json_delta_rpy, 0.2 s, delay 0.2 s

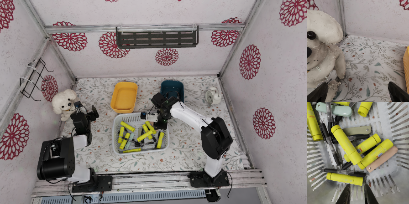R 274 -37 112, -3 31 -95, 98 -16 -8, 22. L 395 383 130, 91 27 -30, 29 -96 1, 92. Camera -113 1 951, 55 -3 -83, -4 -100 1

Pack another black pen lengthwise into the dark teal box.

{"right": {"position": {"x": -8.1, "y": 4.1, "z": -3.0}, "rotation": {"roll": 0.1, "pitch": 0.4, "yaw": 2.0}, "grip": 0.29}}
